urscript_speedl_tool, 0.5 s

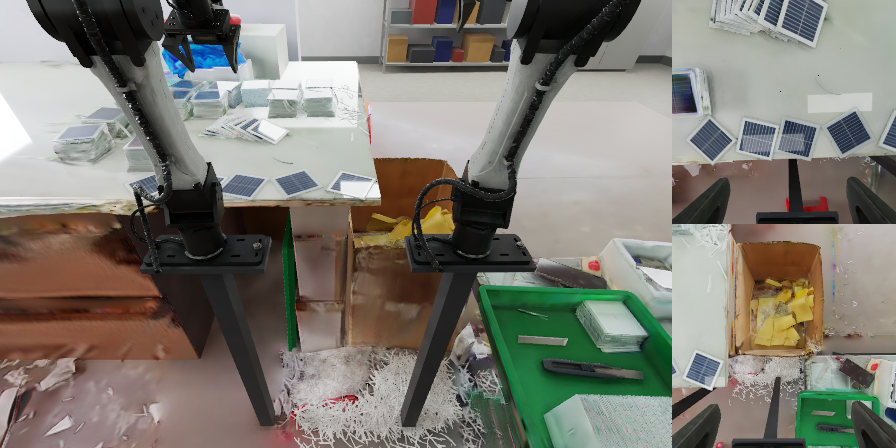R 273 101 686, 0 88 47, 100 -2 2, 92. L -241 171 689, 0 94 34, 100 1 -3, 81. Camera 1205, 0 64 77, 100 0 0

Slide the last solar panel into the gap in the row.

speedl(in_tool([0.000, 0.000, 0.000, 0.00, 0.00, 0.00]), a=5) # right
rq_move(3) # right
speedl(in_tool([0.030, -0.048, -0.053, -0.01, 0.12, -0.11]), a=5) # left
rq_move(0) # left
